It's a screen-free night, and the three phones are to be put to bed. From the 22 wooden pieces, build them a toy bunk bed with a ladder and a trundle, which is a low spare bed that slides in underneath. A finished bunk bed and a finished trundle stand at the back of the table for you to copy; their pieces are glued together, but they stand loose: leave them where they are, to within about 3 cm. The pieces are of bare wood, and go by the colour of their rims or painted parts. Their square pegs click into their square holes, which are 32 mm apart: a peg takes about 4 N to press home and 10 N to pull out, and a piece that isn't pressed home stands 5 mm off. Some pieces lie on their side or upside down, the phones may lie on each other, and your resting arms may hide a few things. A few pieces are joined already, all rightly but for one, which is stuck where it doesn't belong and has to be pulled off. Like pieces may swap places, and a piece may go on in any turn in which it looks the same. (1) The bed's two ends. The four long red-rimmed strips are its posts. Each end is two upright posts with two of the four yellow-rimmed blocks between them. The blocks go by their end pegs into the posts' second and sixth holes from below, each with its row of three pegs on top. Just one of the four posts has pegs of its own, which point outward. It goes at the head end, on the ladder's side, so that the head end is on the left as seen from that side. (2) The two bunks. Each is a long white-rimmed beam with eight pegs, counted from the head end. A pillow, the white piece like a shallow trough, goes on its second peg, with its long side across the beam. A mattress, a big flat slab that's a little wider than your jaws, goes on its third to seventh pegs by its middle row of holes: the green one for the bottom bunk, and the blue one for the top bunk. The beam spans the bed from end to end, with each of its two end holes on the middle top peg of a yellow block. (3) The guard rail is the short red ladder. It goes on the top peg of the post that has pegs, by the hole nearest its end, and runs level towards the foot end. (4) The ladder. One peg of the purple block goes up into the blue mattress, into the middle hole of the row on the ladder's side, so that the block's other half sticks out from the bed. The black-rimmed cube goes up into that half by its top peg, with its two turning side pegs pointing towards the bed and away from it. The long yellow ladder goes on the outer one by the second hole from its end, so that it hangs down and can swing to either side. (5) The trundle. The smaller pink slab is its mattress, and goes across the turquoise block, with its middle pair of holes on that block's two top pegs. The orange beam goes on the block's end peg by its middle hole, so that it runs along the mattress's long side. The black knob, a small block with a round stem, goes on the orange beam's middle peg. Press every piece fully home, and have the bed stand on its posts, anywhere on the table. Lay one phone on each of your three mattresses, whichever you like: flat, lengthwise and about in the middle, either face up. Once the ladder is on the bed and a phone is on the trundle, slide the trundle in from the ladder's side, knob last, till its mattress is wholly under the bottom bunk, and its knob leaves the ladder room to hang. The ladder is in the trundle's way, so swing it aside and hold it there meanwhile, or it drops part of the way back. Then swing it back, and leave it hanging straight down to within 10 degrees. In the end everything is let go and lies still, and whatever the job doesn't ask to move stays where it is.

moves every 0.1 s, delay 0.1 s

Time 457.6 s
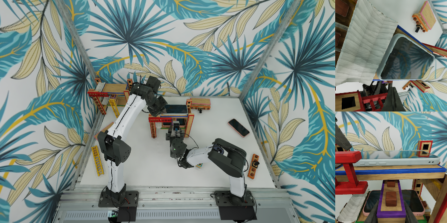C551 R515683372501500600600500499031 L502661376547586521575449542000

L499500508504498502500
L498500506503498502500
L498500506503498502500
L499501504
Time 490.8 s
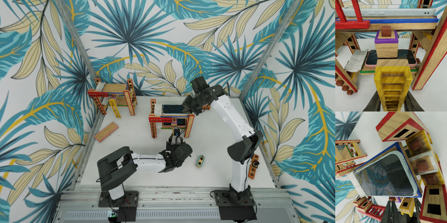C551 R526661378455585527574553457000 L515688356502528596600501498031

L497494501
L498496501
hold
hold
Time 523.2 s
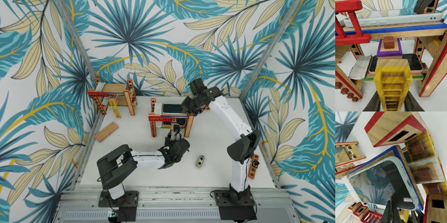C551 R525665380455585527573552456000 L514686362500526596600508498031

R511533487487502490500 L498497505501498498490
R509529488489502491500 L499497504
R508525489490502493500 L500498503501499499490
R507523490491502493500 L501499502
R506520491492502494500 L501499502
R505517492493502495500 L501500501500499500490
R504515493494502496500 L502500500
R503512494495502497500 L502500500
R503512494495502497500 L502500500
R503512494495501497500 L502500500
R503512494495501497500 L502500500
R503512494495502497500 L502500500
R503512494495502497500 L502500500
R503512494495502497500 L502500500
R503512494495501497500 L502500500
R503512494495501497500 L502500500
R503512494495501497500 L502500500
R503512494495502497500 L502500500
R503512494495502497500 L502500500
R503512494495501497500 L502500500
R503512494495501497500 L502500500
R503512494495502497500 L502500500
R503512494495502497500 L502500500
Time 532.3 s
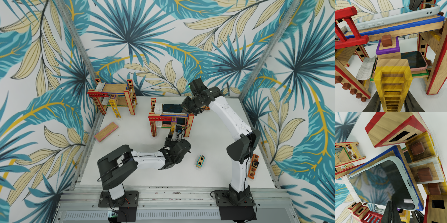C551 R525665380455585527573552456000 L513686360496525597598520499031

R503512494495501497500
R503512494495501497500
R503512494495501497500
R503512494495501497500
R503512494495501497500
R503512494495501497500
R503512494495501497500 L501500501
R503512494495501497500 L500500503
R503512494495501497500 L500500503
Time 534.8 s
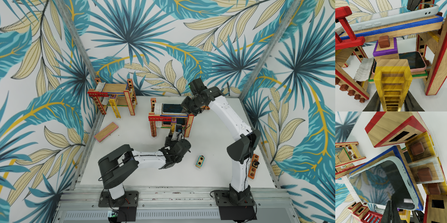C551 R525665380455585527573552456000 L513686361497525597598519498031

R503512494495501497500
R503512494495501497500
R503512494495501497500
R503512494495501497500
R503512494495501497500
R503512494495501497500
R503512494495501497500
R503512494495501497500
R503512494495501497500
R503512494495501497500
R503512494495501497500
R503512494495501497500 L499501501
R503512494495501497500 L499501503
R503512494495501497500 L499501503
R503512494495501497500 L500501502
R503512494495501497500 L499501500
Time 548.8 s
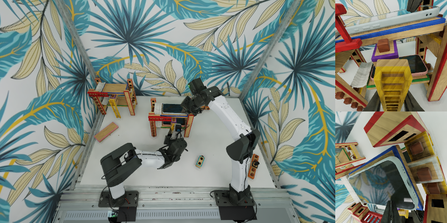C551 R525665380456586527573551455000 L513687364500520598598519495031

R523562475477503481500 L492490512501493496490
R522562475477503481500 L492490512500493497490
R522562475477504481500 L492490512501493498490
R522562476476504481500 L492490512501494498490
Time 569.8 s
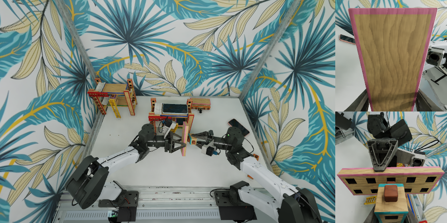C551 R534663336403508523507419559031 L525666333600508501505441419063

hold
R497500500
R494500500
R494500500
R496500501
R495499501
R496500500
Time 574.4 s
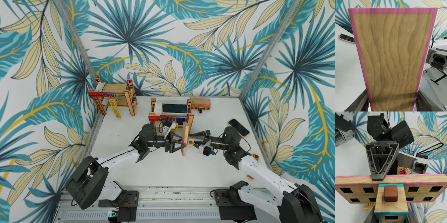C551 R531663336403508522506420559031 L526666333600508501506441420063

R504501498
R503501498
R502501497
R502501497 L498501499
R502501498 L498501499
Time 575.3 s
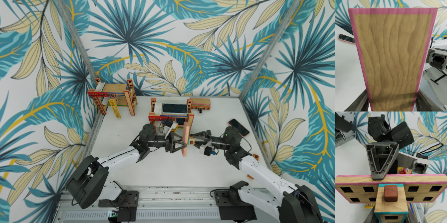C551 R531662335403508521506419559031 L526665332600508500505441419063

R500502500 L499502500
R500502500 L499502500
R500502500 L499503500
R500502500 L499502500
R500502500 L499502500
R500502501 L499502501
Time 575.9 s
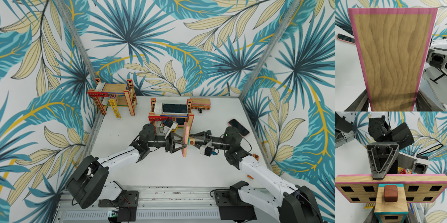C551 R531663335402508521506419559031 L526665332600508499504441419063

L499502501
R500502501500501500523 L499502501
R500501501500501500523 L499502501
R500501501500501500521 L499502501
R499499502
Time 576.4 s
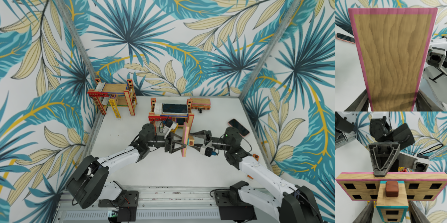C551 R532663334402508520505420559052 L526666332600508498503441420063

R498498502 L502500501
R498498502 L502500502
R499499503 L501500502
R500499503 L501500502
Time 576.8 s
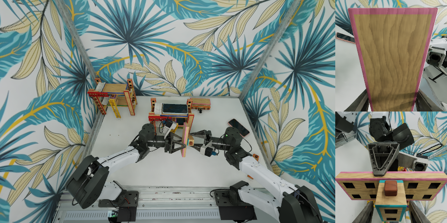C551 R532663335403508521506419559052 L526666332600508498503441420063

R500499502
hold
hold
hold
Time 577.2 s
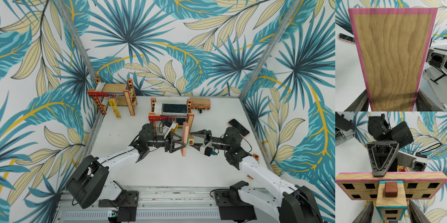C551 R532663335403508522507419558052 L526666333600508500505441420063

hold
hold
hold
hold
R499499500500500500460
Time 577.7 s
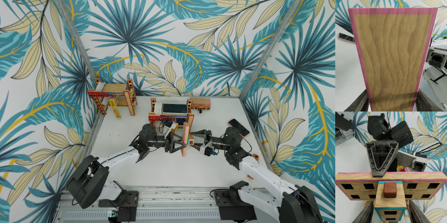C551 R532663335403508522507419558052 L526666332600508500505441420063

R499499500500500500460
R499499500500500500465
R499499500500499500470
R499499500500500500470
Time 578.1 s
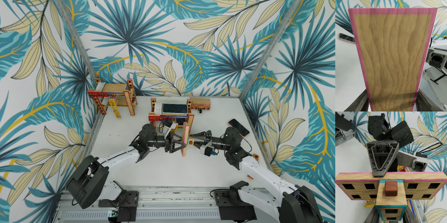C551 R532663335403508522507419559031 L526666333600508500505441420063

R499499500500500500470
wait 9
R497497496501497501490 L502502498
R494494492502495501490 L505503495499502500490
R492492488503493502490 L508505492499503501490
R490490486504491502490 L510507490498505502490
R490490486504491502490 L510507490498504502490
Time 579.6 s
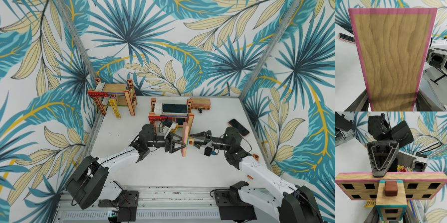C551 R532663335403508522506419559031 L526666332600508501505441420063

R490490486504491502490 L510507491498504502490
R490490486504491502490 L510507491498504502490
R490491486504491502490 L510507490498505502490
R493493489503493502490 L508506493499504501490
R494494492503495502490 L506505495499503501490
R496495494502496501490 L505504496499502501490
R497497496502497501490 L503503498500502500490
R499498498501498501490 L502502499500501500490
R500499500501500500490 L500501501501500500490
R501500501 L500500501
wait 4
R501500501501500500523
R501500501501500500523
R501500501501500500521
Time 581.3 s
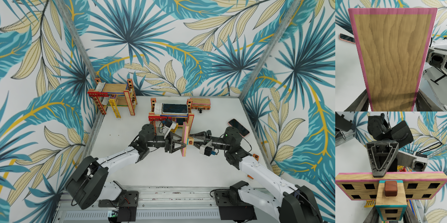C551 R532663336403508522506419559051 L526666332600508501505441419063

hold
R501502499
R501502499
R501502500
R501502500
R501502500
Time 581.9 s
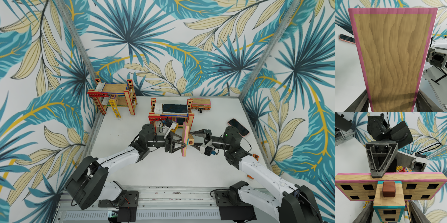C551 R531663336403508521506419558052 L526666332600508501505442419063

R501502499
hold
R500502499
R500502499
R500502499
R501502500
R501502500
hold
R500502499
R500502499
R500502500
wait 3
R512505494497498499500 L507503520505485503490
R523508488494496498500 L513506540511471506490
R531507493491500498500 L520506545515464509490
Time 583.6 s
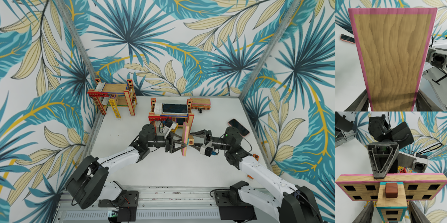C551 R535664335403509522506420560052 L528666335599510508512444418063

R530505498489504498500 L522505544516461511490
R529510512483511498500 L518503538517461513490
R530513524478516498500 L512500537518461513490
R533514532473520498500 L505497535519460514490
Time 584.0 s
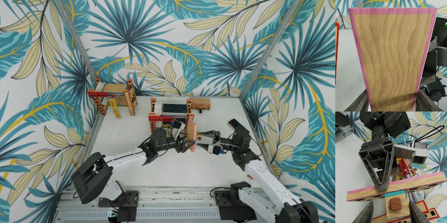C551 R546666338406514532512427567052 L538670340591518536541459418063

R536515538470524499500 L500493531520460514490
R539517538469527499500 L500488519519464513490
R541518536469528500500 L501489508517468512490
R544518533470529500500 L501492499513476510490
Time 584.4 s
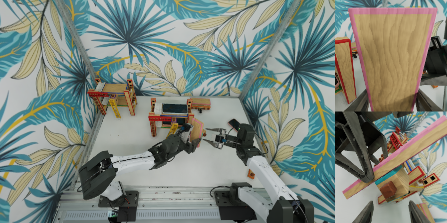C551 R558672348417527549530447580052 L543667342575518564566480428063

R546518531470530501500 L501494493510482508490
R548519526470530501500 L496495498506487505490
R549520522471530501500 L493496504504490503490
R550521517471531501500 L491498508502492502490
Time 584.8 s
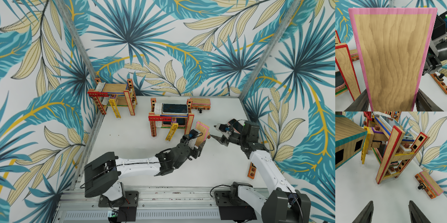C551 R572678356434543562554471579052 L545666339567517572574489434063

R551522513471531502500 L493499507501494501490
R552522509472532502500 L494499505501495501490
R553522505472532502500 L495498505501496501490
R553521500473532502500 L496498504501497501490
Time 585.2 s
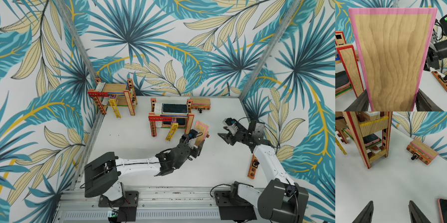C551 R588686359453560565577492563052 L544666340564517575576490436063

R553520496473532501500 L498498502
R552520491473532501500 L499499501
R552520487473532501500
R551519481473532501500
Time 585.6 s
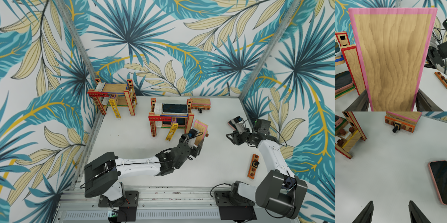C551 R603693356472576558593506537052 L543666341563517576578491438063

R550519477473532501500
R548517472473532501500
R547515468473532501500
R545514464473532500500
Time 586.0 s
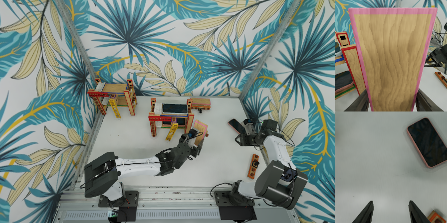C551 R618698349487590542599512504052 L543666341563517576578491438063

R544513460473532499500
R541511458473531499500
R540509456473531499500
R539506461478528498500
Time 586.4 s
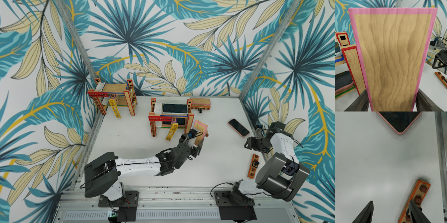C551 R631702337497598521595509470052 L543666341563517576578491438063

R538505465482525497500
R532510476488520497500
R527515486492515497500
R511523490493508500500
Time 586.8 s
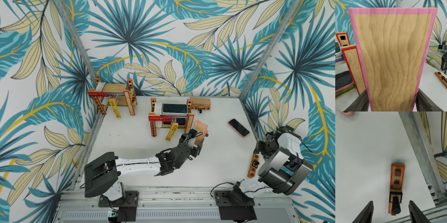C551 R640706328502600507586502450052 L543666341563517576578491438063

R498530491493504502500
R494525492494502503500
R496515495496502502500
R502505500
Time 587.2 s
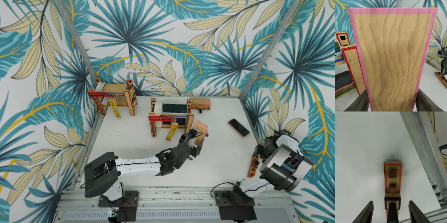C551 R639712326499600502585502447052 L543666341563517576578491438063

R502503500
R501503499
R501503499
R500503498
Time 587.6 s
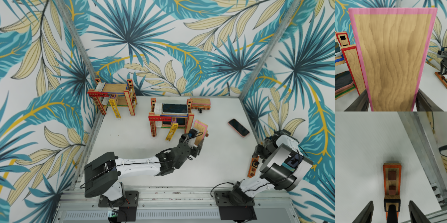C551 R640713326500600502584501446052 L543666341563517576578491438063

R500502499
hold
hold
hold
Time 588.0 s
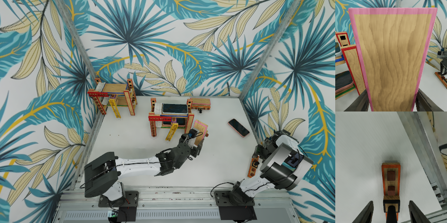C551 R640713326500600501584501446052 L543666341563517576578491438063

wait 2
R503506503501499499500
R506513506502499497500
R506512506502499497500
R504515505
R503514504
R502514503
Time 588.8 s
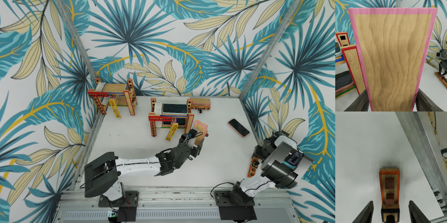C551 R641718327501600502584500446052 L543666341563517576578491438063

R500512501500500499500
R500510501500500500500
R498509500
R497510498499500501500
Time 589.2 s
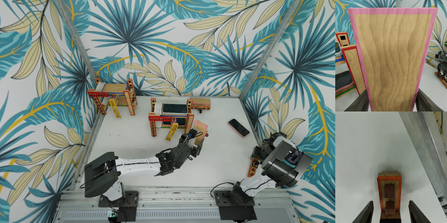C551 R641721327501600501584499446052 L543666341563517576578491438063

R496510497
R497508498499499501500
R498506499
R499503500
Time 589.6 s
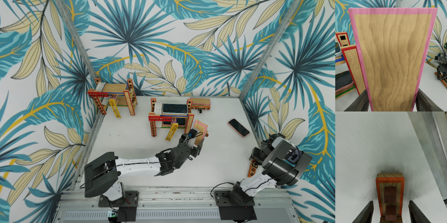C551 R640723326500600500584500446052 L543666341563517576578491438063

R499502501
R499502500
R499502500
R499502500
R499501500500500500460
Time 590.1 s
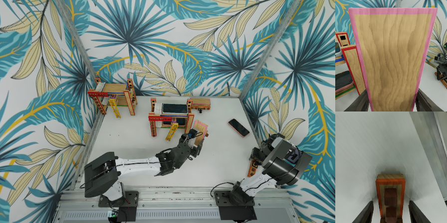C551 R640723326500600500584500446052 L543666341563517576578491438063

R500500501500500500460
R500500500500500500465
R500500500500500500471
R500500500500500500471
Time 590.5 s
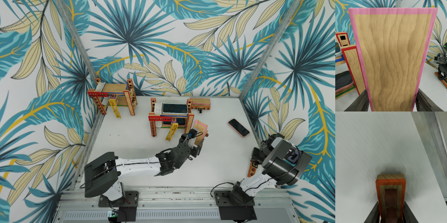C551 R640723326500600500584500446030 L543666341563517576578491438063

R500500500500500500471
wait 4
R498490497499500502490 L499499502
R495479494498500504490 L497499503500499499490
R495470500501500504490 L498499503
R499464509506501502490 L498499502
R495456526517499500490 L498499502
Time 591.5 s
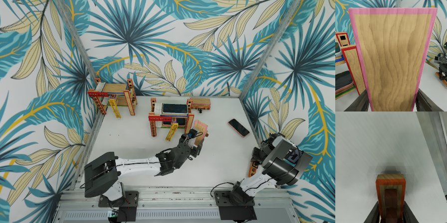C551 R639719326497600498584501446031 L543666341563517576578491438063

R490452539525498499490 L498499502
R476446549533494500490 L498499502
R466442556538490501490 L498499502
R457439554541487502490 L498499502
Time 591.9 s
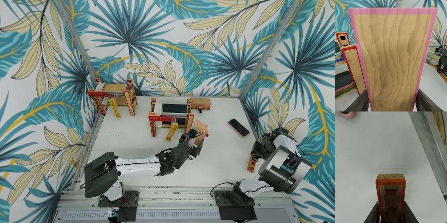C551 R634707337498597522587512453031 L543666341563517576578491438063

R451441548541485504490 L499499501
R446442540540484506490
R445440536540482507490
R443437528540480507490
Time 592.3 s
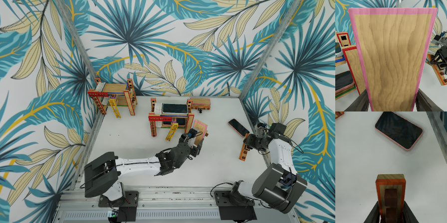C551 R618693348490583554593528475031 L543665341563517576578491438063

R441435522540478507490
R439434513539476507490
R437434506538474507490
R437435497537473506490
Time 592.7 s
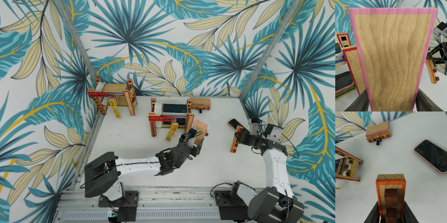C551 R601678352472560575593536506031 L543665341563517576578491438063

R436436489536472506490
R437440480534470505490
R438443473533469504490
R444451468530471503490
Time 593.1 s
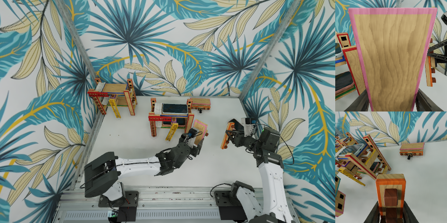C551 R582664347448535578585533542031 L543665341563516576578491438063

R449458464528474503490
R461466470524480502490
R471470477521486501490
R481471489518492500490
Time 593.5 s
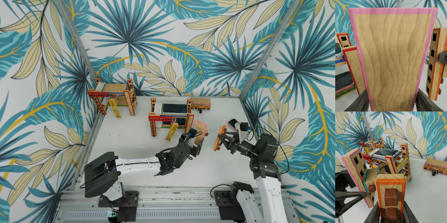C551 R568657337431518570572522566031 L543665341563516576578491438063

R486474498516497501490
R481483501511496501490
R475491502506493502490
R482491502505495501490
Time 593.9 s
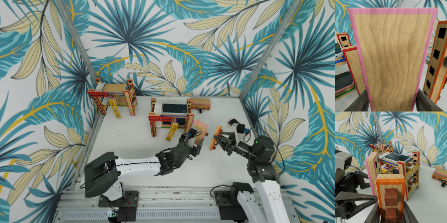C551 R560655336424513564565518574031 L543665341563516576578491438063

R494490504505500501490
R502487504507503501490
R503485502508502501490
R502485501507502501490
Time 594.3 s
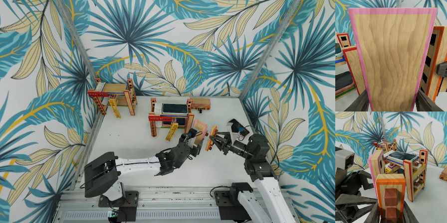C551 R558656337423514562564520574031 L543665341563516576578491438063

R502485500507501501490
R501487500506501501490
R501490500504501501490
R500493499
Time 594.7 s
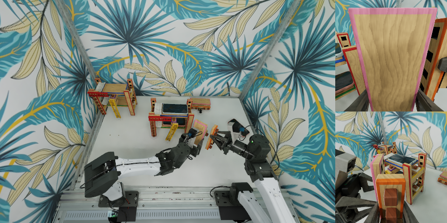C551 R558654337424511564565517575031 L543665341563517576578491438063

R501496500
R500499500
hold
hold
R498500502
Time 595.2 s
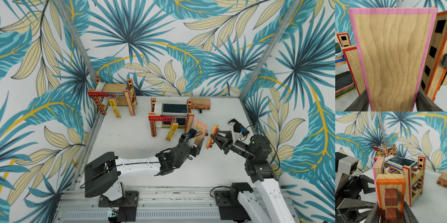C551 R559653337424510564565516574031 L543665341563517576578491438063

R496501504500498500490
R494502505
R494502505
R495501502
